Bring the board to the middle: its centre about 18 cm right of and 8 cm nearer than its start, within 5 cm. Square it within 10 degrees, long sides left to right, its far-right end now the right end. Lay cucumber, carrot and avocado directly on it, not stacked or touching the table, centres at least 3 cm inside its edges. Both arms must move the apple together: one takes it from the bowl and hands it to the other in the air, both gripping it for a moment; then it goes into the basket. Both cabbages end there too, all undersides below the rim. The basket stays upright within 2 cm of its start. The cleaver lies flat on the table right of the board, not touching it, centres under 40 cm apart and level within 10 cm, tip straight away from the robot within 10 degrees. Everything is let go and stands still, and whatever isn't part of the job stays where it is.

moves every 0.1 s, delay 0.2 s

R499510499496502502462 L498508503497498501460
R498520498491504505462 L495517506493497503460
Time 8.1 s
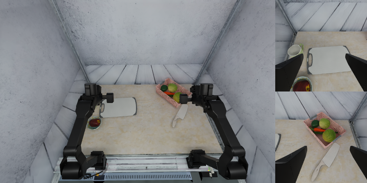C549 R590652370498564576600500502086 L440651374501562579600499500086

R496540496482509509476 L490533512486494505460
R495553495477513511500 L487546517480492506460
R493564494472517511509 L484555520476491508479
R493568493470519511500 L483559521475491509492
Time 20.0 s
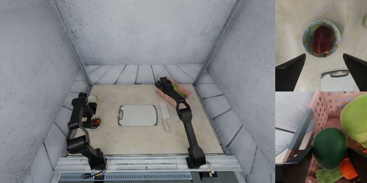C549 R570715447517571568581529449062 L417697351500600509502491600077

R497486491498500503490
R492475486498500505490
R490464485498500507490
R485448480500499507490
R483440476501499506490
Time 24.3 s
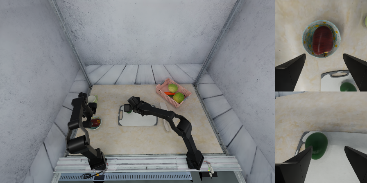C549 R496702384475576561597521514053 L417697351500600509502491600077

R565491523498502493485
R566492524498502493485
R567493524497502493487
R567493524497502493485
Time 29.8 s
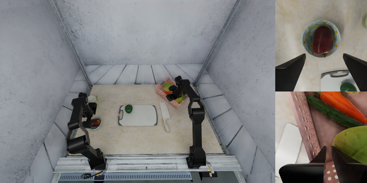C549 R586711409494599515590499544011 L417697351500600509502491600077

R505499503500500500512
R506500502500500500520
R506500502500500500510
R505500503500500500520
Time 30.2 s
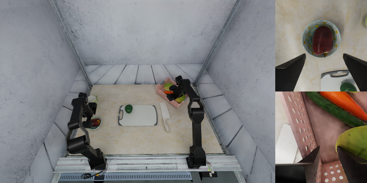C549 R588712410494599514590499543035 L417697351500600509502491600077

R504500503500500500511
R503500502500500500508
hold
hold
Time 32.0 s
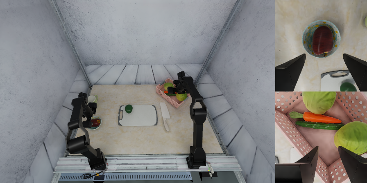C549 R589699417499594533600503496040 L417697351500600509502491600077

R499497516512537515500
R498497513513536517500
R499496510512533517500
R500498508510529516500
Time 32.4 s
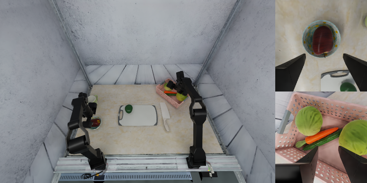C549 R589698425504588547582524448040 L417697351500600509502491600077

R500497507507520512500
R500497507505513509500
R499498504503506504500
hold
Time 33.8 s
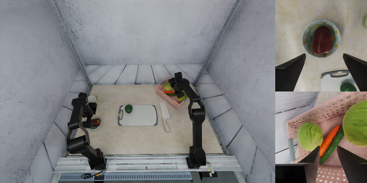C549 R588702429508586550542543420034 L417697351500600509502491600077

R498529502495500501500
R497525501495500501500
R496515504498500501506
R495508505500500501506
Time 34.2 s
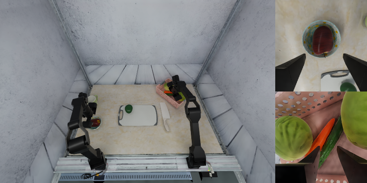C549 R587716430507591540539535415034 L417697351500600509502491600077

R497505503500500501496
R500504500499500500492
R502505499499500500495
R503509500
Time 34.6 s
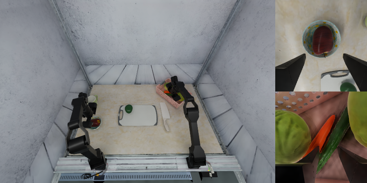C549 R586719431506592539539534414036 L417697351500600509502491600077

R503508500499500500495
R502507500499500500495
R500506500499500500495
R501505499499500500492
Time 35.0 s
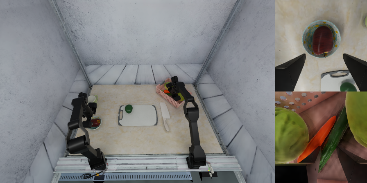C549 R586720431506592539539534414030 L417697351500600509502491600077

R501505499499500500495
R501506498499500500492
R500504499499500500495
R501504499499500500495
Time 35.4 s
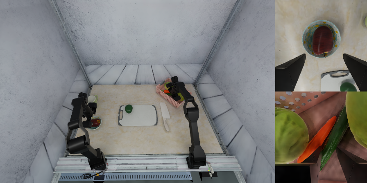C549 R587720431505592540539535414027 L417697351500600509502491600077

R501505499499500500506
R500505498
R500504498
R500504499
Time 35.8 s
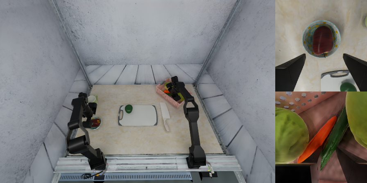C549 R587720431505592540539535415027 L417697351500600509502491600077

R501504499
R500504499
R501503499
R501504499
R500500501500501503500
R499495503502502506500
R498490505503506510500
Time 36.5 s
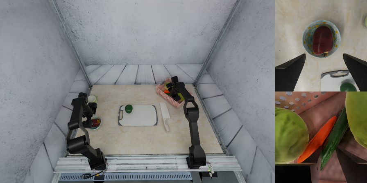C549 R587720431505592540538535415027 L417697351500600509502491600077

R496486506504508514500
R496479508506511519500
R495475508506514522500
R495472508504518525500
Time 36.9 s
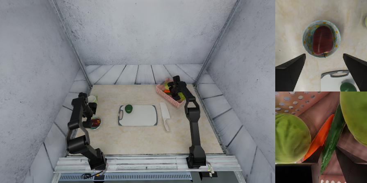C549 R586718433495590542525542413025 L417697351500600509502491600077

R495471506503520527500
R493465504504513525506
R491461503506506521500
R491467501505501513492
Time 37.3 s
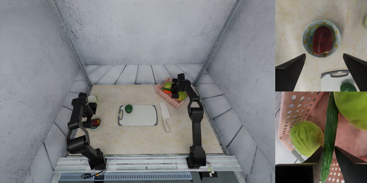C549 R584708436478583551487549414022 L417697351500600509502491600077

R493477499504500507495
R496488500502499502493
R500500500500500500495
R500500500500500500495
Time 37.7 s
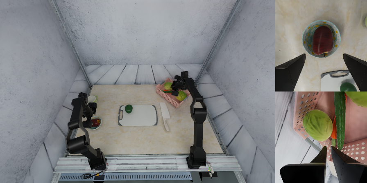C549 R581697436466576556476551417011 L417697351500600509502491600077

hold
R500496501501500500496
R500496501501500500495
R500497501
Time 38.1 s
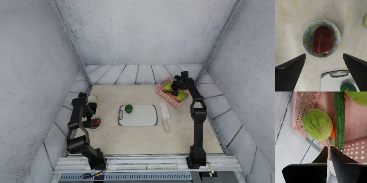C549 R581697436466576556476550417003 L417697351500600509502491600077

R500497500
R500497499501497497540
R501499498502495494540
R502500494503489489531
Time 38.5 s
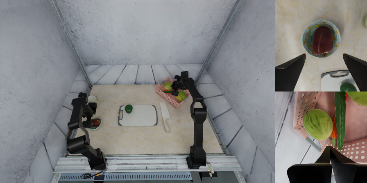C549 R581697436466576556477551417005 L417697351500600509502491600077

R503502491503486485509
R504501490503482482500
R504502489503481481500
R501512495502485485500
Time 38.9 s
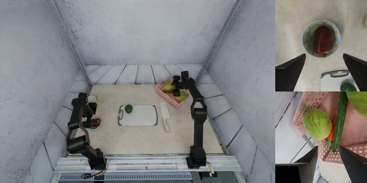C549 R582697433470579553499556417041 L417697351500600509502491600077

R498523501500490490500
R495531507498496495500
R494533509497499498500
R493526510
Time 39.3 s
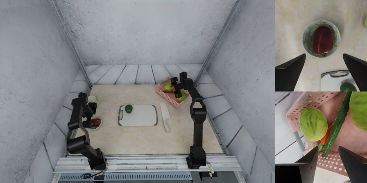C549 R583703432474583549524555420040 L417697351500600509502491600077

R493523509499500499500
R494516508
R495512506499500499500
R497508504499500500495
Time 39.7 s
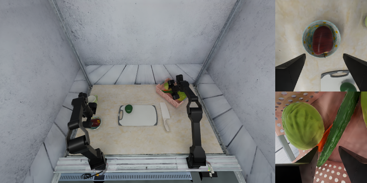C549 R580714435476585547526553419040 L417697351500600509502491600077

R498505503500500500495
R499502502501500500490
R499501501500500500490
R499501500499500500495
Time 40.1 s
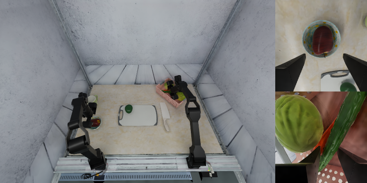C549 R579717437476585547527552419032 L417697351500600509502491600077

R500498501500500500490
R500499500501500500495
R500499500501500500490
R500500500500500500490
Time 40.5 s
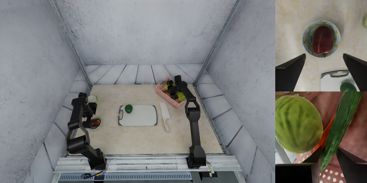C549 R579717437476585547526552419025 L417697351500600509502491600077

R500500500499500500495
R500499500500500500490
R501501500500500500495
R499500500500500500495
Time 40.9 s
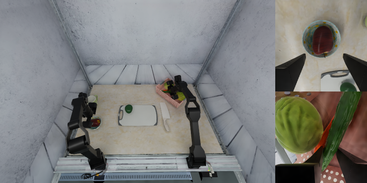C549 R579717437476585547526552419022 L417697351500600509502491600077

R500499500500500500495
R501500500500500500505
R500495500500500501500
R500488500501500503500
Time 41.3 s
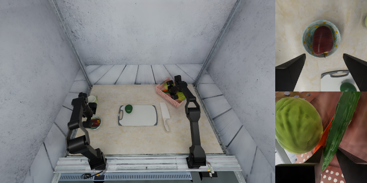C549 R579717437476585547526552419021 L417697351500600509502491600077

R500481499500504508500
R501478497499508511500
R501475496497514515500
R499476496495518517500
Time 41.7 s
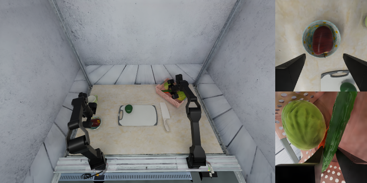C549 R579712436472583548520553418021 L417697351500600509502491600077

R496468494499513514500
R494460491503507509500
R493464492505501503500
R494473494504500501500
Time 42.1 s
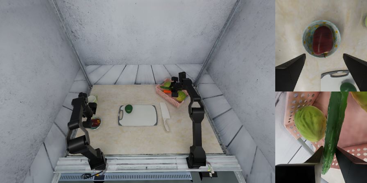C549 R579700435467579551493552415021 L417697351500600509502491600077

R495489497
R499497499
hold
hold
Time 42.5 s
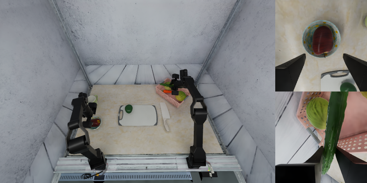C549 R576691433465576555492556418021 L417697351500600509502491600077

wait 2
R493496495498501500500
R486490490496502499500
R470489478493501499500
R459489469492500499500
R450496461490498499500
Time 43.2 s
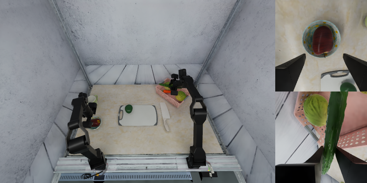C549 R573689430467578553491553416021 L417697351500600509502491600077

R447499457491497499500
R447504456491497498500
R448507456491497498500
R449510455491497497500
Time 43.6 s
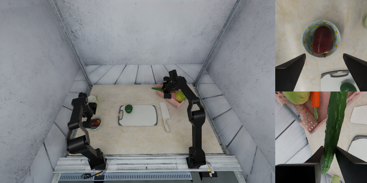C549 R553687414467585541495542409021 L417697351500600509502491600077

R451513455492496497500
R451517455492496496500
R452520455492496496500
R454523454493497496500
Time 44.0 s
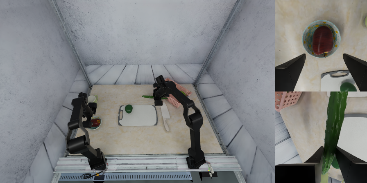C549 R535690398469590531500532405021 L417697351500600509502491600077

R456526454493497495500
R459530456493498494500
R459533457493499494500
R466536462494501494500
